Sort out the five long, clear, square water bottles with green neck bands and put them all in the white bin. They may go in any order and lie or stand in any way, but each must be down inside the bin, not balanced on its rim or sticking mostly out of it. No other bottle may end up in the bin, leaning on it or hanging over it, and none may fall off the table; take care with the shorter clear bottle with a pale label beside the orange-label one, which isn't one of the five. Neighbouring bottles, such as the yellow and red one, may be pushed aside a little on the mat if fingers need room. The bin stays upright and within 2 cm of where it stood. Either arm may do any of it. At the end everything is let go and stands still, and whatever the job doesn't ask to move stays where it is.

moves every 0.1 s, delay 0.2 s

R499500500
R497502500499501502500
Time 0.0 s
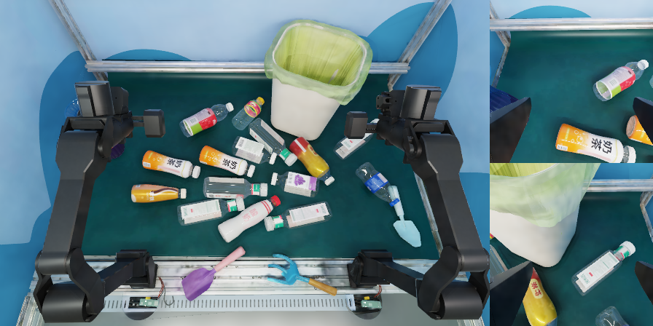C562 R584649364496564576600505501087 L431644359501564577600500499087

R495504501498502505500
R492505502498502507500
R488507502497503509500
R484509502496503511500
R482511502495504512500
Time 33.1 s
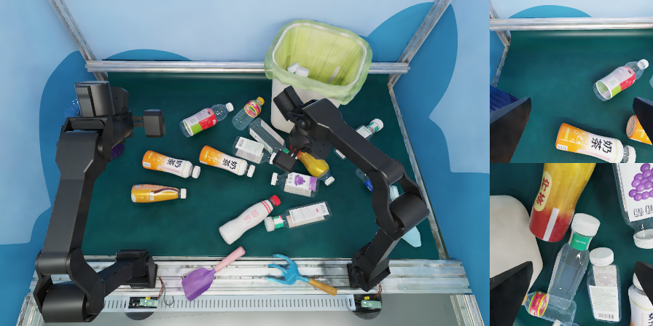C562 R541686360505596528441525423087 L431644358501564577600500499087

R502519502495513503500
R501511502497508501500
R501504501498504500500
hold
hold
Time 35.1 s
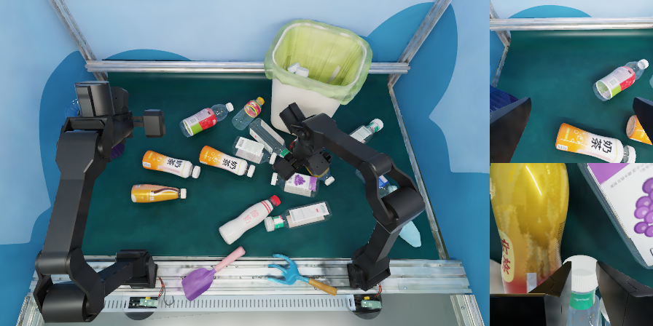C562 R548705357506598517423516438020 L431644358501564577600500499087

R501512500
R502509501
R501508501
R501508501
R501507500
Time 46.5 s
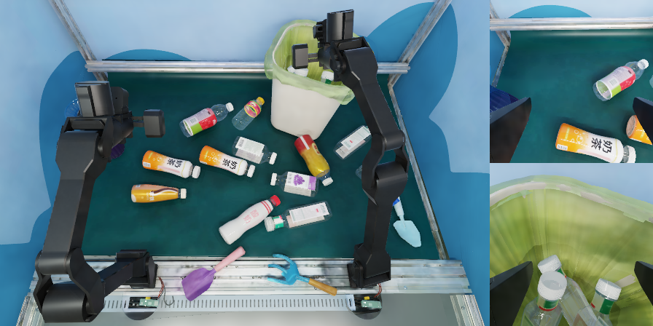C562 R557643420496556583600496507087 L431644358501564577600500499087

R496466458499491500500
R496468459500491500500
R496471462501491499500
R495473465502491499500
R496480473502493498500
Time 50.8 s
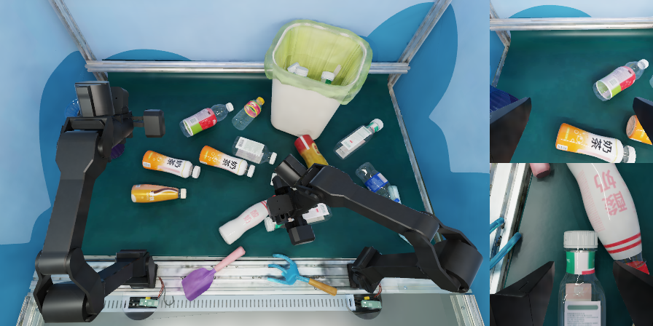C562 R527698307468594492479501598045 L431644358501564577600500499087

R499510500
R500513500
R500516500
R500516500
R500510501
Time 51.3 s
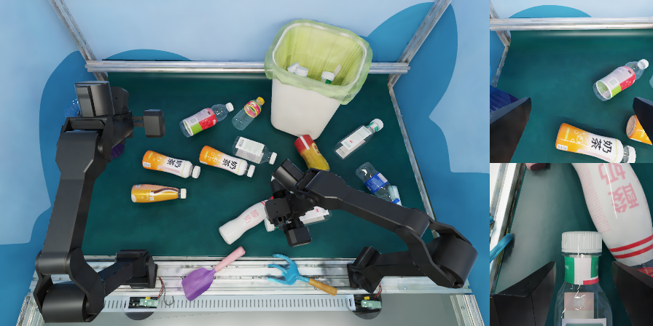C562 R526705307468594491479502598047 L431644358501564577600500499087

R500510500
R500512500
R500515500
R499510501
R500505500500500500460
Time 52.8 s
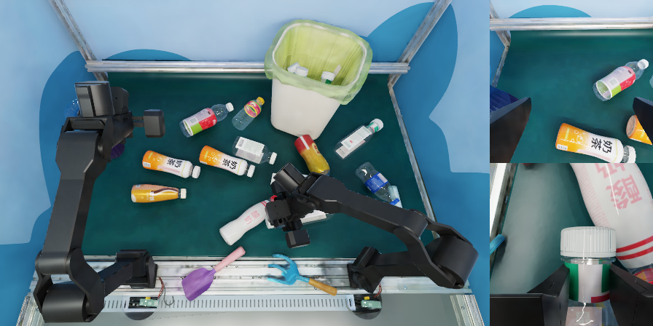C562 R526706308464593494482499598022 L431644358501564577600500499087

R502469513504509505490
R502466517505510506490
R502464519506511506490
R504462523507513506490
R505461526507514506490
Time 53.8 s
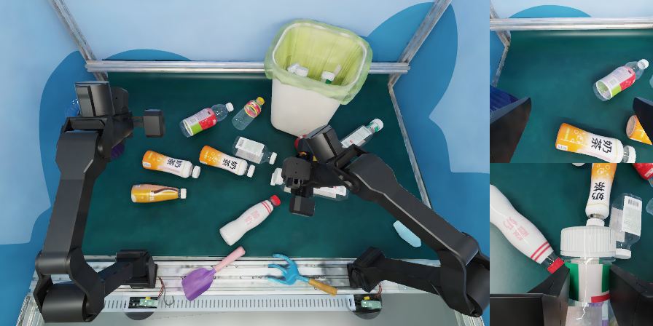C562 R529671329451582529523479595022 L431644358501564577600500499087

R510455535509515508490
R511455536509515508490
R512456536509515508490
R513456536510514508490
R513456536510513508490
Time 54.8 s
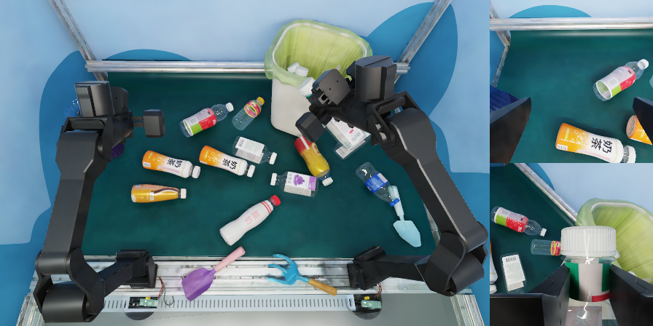C562 R540626367459551575571467561022 L431644358501564577600500499087

R513464533510509507490
R512466532510508507490
R511468530510507506490
R511471528510506506490
R510473527509505506490
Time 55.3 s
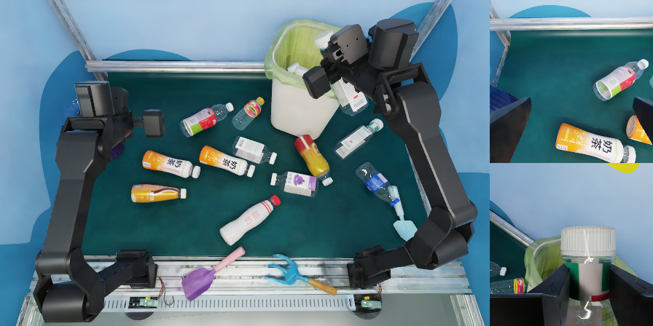C562 R546608384467532589584467543022 L431644358501564577600500499087

R508476524509504505490
R507479523508503504490
R505482519507502504490
R504484516507502504490
R503488512506501503490
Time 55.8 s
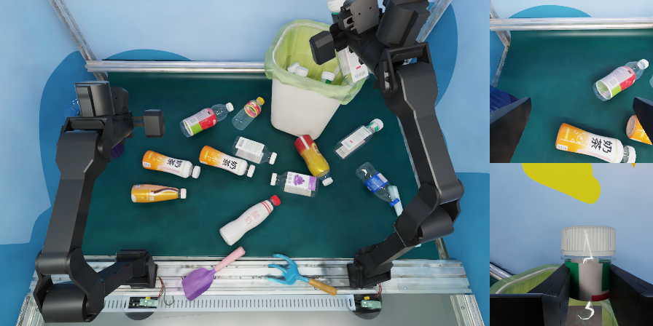C562 R551596397472515595590469531022 L431644358501564577600500499087

R502491510504501502490
R501495505
R500497501
hold
hold
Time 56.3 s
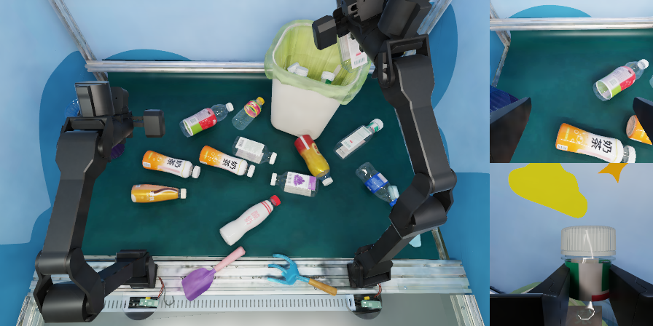C562 R552591402474507596591470527022 L431644358501564577600500499087

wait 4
R500509506498501500490
R499533522491503501490
R501565541481506503490
R503594552473509504490
R505611551470512504490
R508614543471513502490
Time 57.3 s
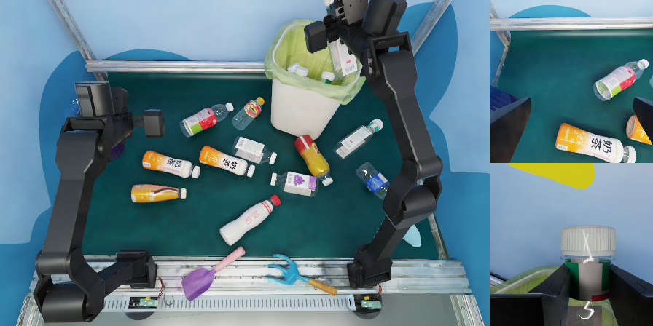C562 R552609413478523595594477527022 L431644358501564577600500499087

R509609531474513501490
R508587519479511501490
R507555510487507500490
R503521503495503500490
R500503500
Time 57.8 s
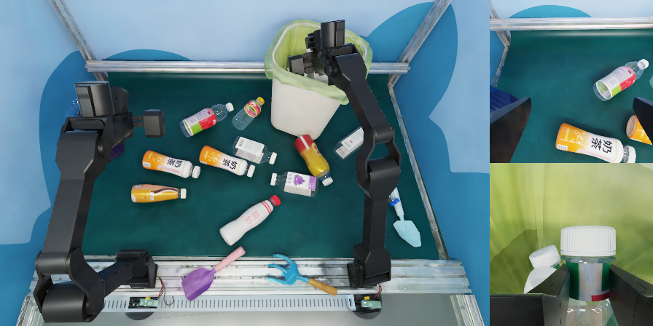C562 R556661429496562578598489514022 L431644358501564577600500499087

hold
hold
hold
R501499500500500500540
R501499500500500500540
R500499500500500500540
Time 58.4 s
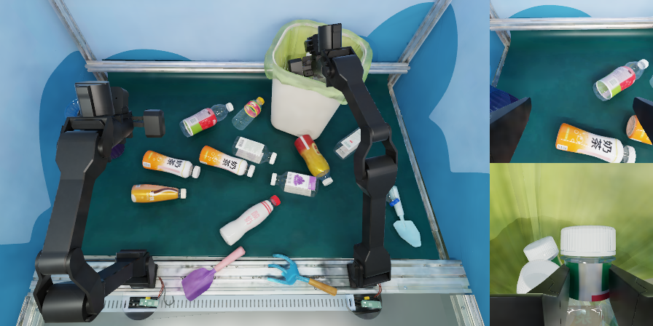C562 R557664429497564577599489513024 L431644358501564577600500499087

R500500500500500500539
R499492498502500498519
R498486496503499497509
R501478493503500496500
R505470490504501497500
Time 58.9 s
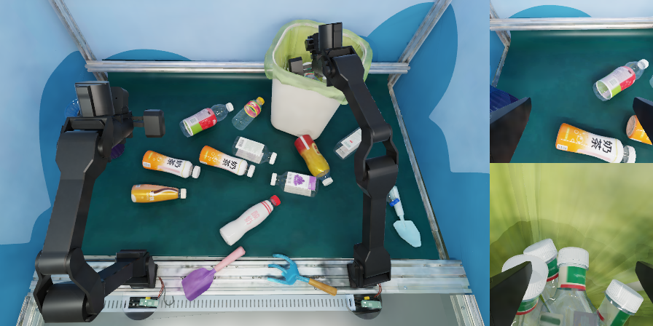C562 R557662428498563578598488513087 L431644358501564577600500499087

R515467485503502499500
R520466481502503501500
R526467476501504503500
R529466473500504505500
R531465469500504507500
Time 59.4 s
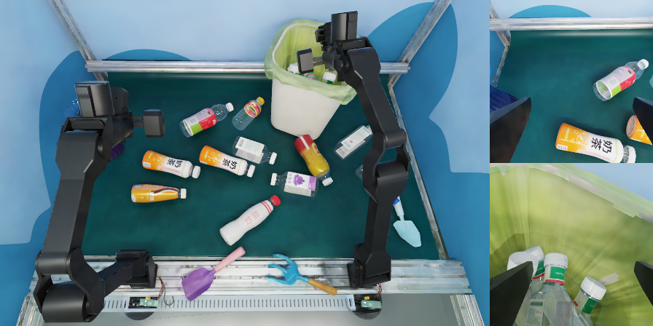C562 R563647422502559581598484509086 L431644358501564577600500499087

R532464467501504508500
R532464466502504510500
R531464466502504512500
R530465466503504514500
R530464466505504514500
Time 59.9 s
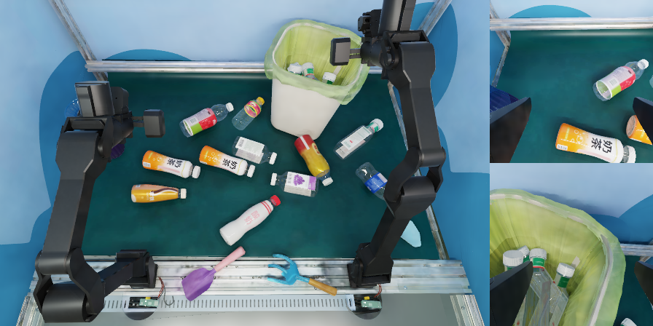C562 R579628407500557582600498502086 L431644358501564577600500499087

R527466468506504515500
R525468470506503516500
R521471474506503516500
R519474476506502515500
R514480481505501512500
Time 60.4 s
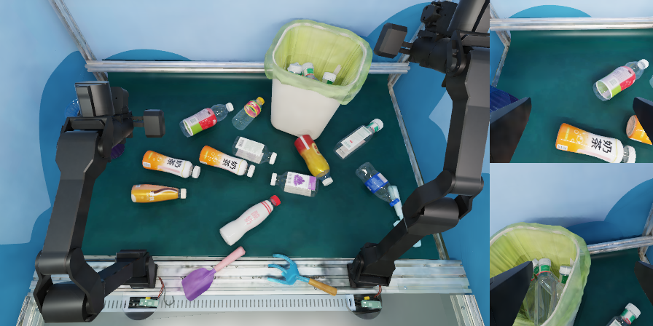C562 R593610391492549587597525495086 L431644358501564577600500499087

R511484485504501510500
R505492492502500505500
R501497497
hold
hold
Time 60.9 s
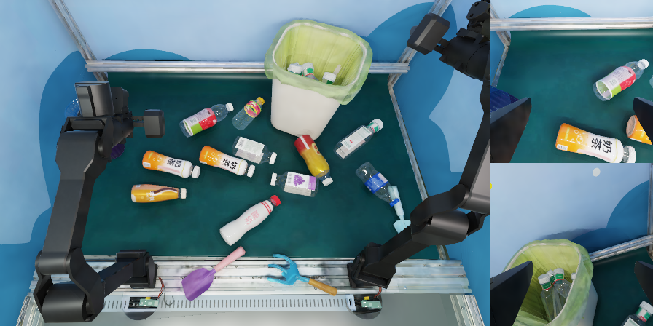C562 R600602384487541590591541494086 L431644358501564577600500499087

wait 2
R505511507496502502500
R516544523487506508500
R528587538475511513500
R537626543464517518500
R539647533458520519500
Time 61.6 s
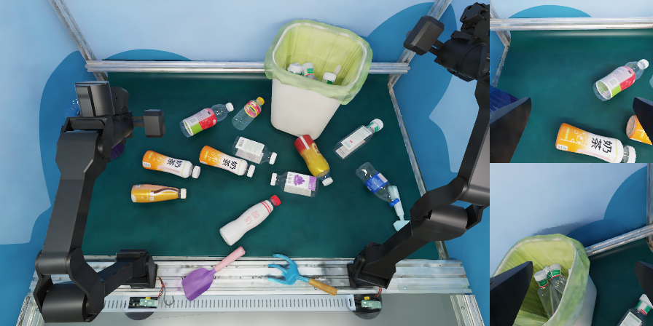C562 R603613389488550586588545486086 L431644358501564577600500499087

R535651514458521518500
R527639497461519514500
R518609487468516510500
R509567487480510506500
R504526493492504503500
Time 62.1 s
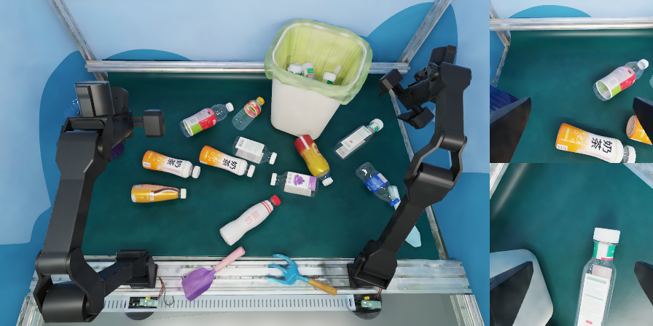C562 R620684396490592538561536429086 L431644358501564577600500499087

R501503499
R500499501
hold
hold
hold
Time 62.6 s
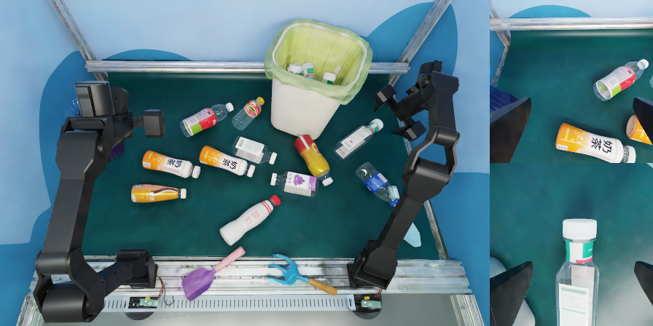C562 R621696393488595528555529422086 L431644358501564577600500499087

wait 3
R499505501500501500462
R498511503500501500462
R497515504500500500477
R497514504
R497510503500500500507
R498511503
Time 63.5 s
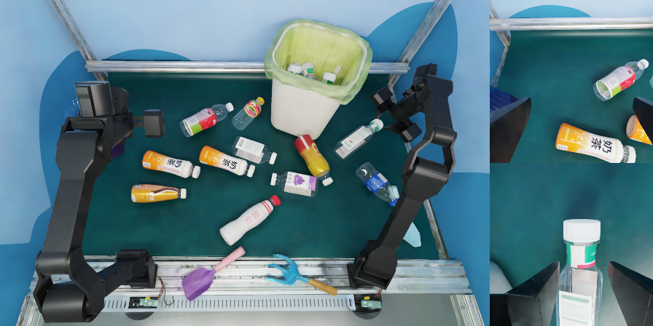C562 R620700394488595528555530422045 L431644358501564577600500499087

R498512504
R497515503
R498515504
R498511503
R499511503
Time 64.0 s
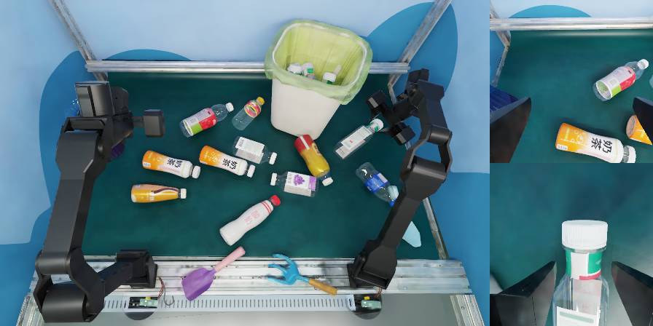C562 R619706396488595528555530422047 L431644358501564577600500499087

R498512503
R497515504
R498511503
R500505501500500499460
R500501500500500499460
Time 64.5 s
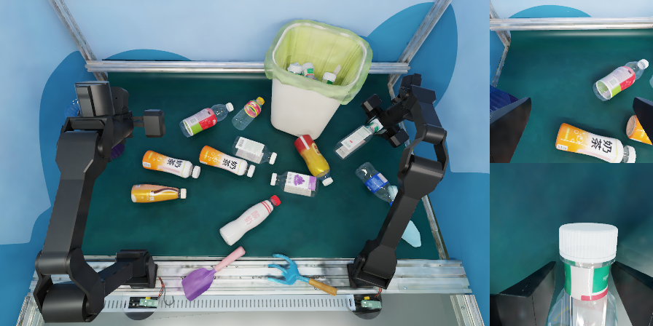C562 R618712397488595528555530422047 L431644358501564577600500499087

R500501500500500500469
R501501500500500500480
R499481498503500499480
R498461494505501498480
R496447491508501496490
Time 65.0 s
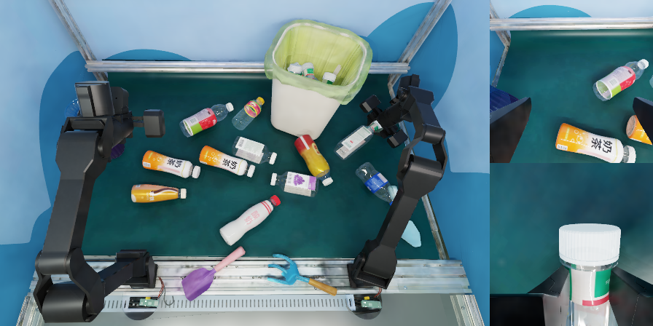C562 R617712397488595528555530422021 L431644358501564577600500499087

R495443489509500494490
R493443487510498493490
R492443487511497492490
R491442486511497492490
R490442486512497491490
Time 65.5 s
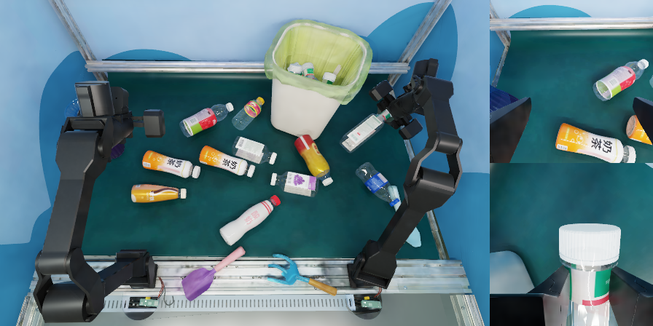C562 R616685393496591542558536427021 L431644358501564577600500499087

R488442486513496491490
R486444487513495491490
R485444487513495491490
R484444487513495491490
R483444488514495492490
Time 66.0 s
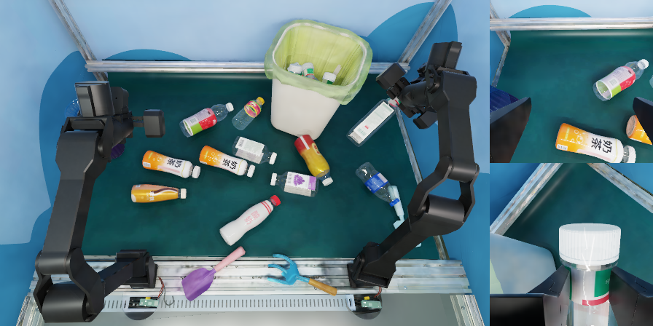C562 R610656387505579561569541440021 L431644358501564577600500499087

R481443488514495492490
R478444491515496493490
R477443493516496493490
R475445498518497494490
R474445502519498495490
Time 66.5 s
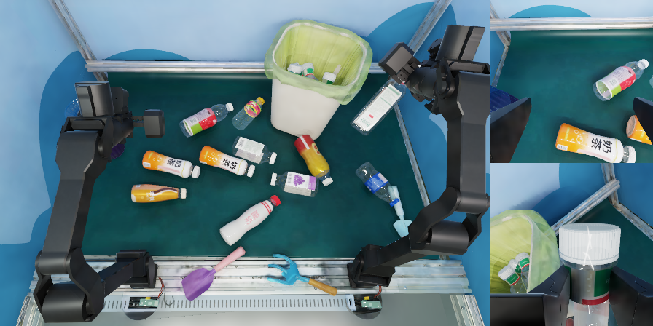C562 R600627382509561579579543457021 L431644358501564577600500499087

R471449511520500496490
R470451517520501497490
R468455523520502498490
R468457526520502499490
R471463524519502500490
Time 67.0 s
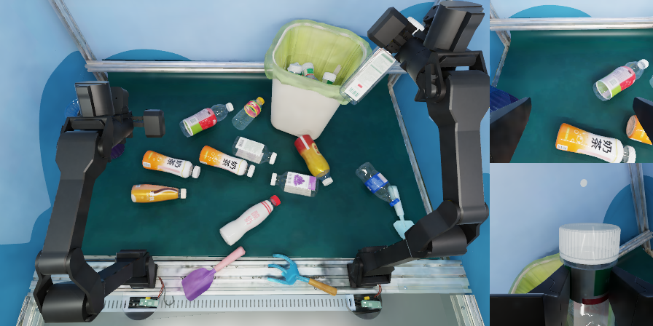C562 R586601388512531594584548474021 L431644358501564577600500499087

R475468521517503501490
R486481512510502501490
R495493504504501500490
hold
hold
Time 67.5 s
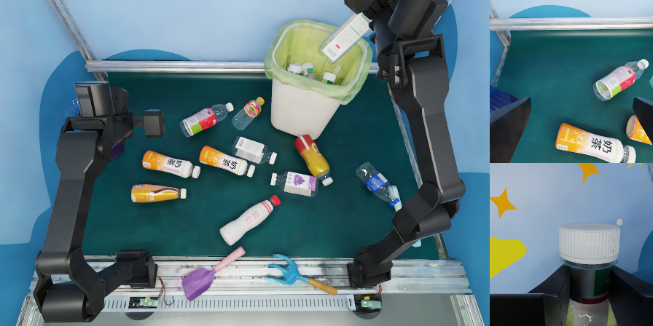C562 R574586397516506599583554484021 L431644358501564577600500499087

hold
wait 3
R498507506498499500490
R491529523492498501490
R482558542485497503490
R476587555479496504490
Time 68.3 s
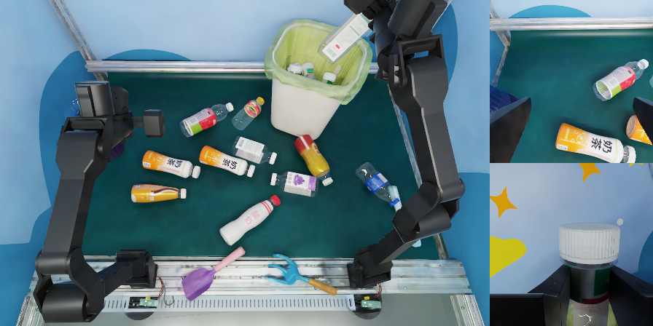C562 R573588399515507599583553484021 L431644358501564577600500499087

R473604556476496505490
R474609548475497504490
R479603536476499504490
R484585524481500504490
R491554513488500503490
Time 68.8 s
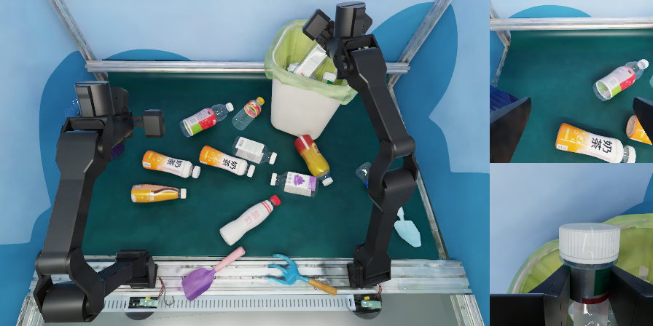C562 R561636423508545589581549468021 L431644358501564577600500499087

R496521505496500501490
R499502501
hold
hold
hold
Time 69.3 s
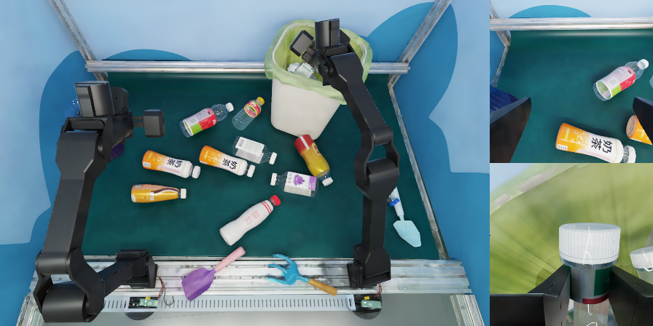C562 R558655427506557582579547461021 L431644358501564577600500499087

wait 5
R500499500500500500540
R500501500499500500540
R501498500500500500540
R500500500500500500539
R497496495499496497520
R494491491499492494509
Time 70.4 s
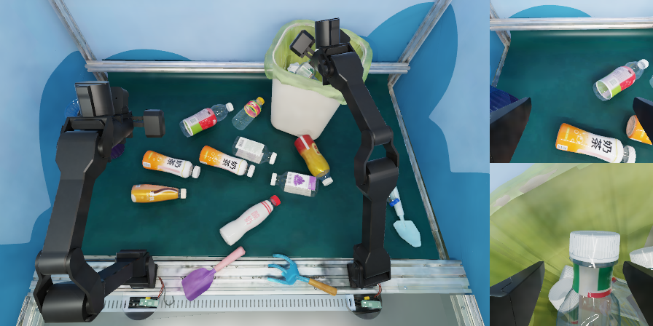C562 R558655427507557582580546461072 L431644358501564577600500499087

R492485485498489490500
R490483481498487489500
R490479476498485488500
R491477474499485488500
R493477472498486488500
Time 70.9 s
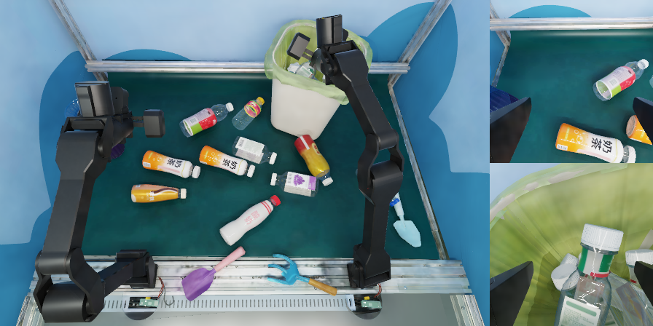C562 R555649420501559581590534474086 L431644358501564577600500499087

R495477471499486489500
R497478472499488491500
R499480474500490492500
R500484479500492494500
R500487483500494496500
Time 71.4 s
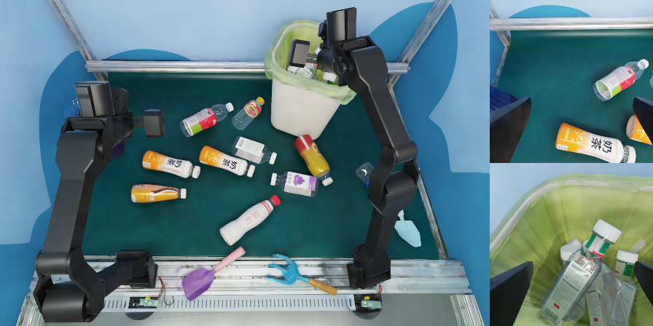C562 R551637407492561579599517497086 L431644358501564577600500499087

R499492490500497498500
R499498497
hold
hold
hold
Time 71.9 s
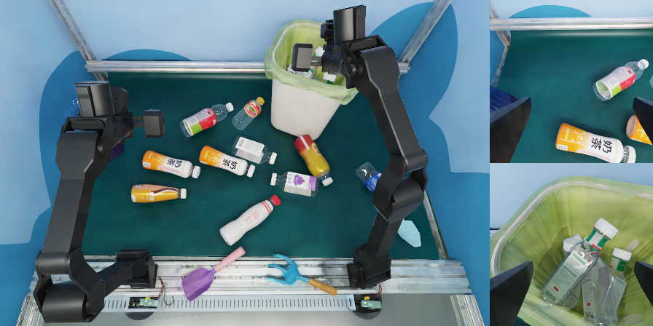C562 R551632401490561578599512504086 L431644358501564577600500499087

hold
hold
hold
hold
hold
hold
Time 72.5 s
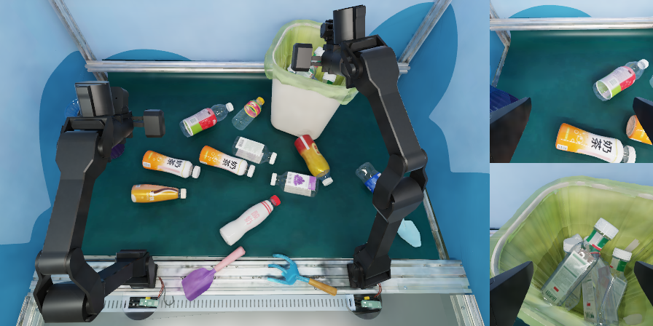C562 R551632401490561578599512504086 L431644358501564577600500499087

hold
hold
hold
hold
hold
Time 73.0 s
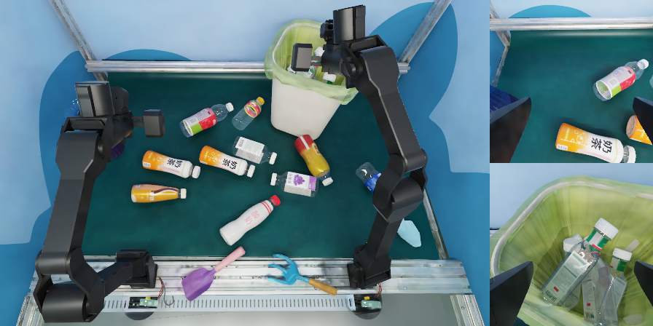C562 R551632401490561578599512504086 L431644358501564577600500499087

hold
hold
hold
hold
hold
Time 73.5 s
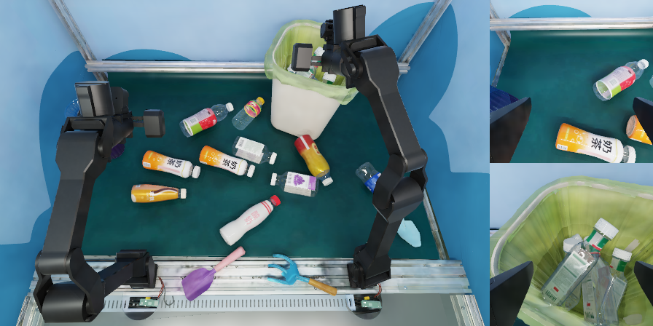C562 R551632401490561578599512504086 L431644358501564577600500499087

done
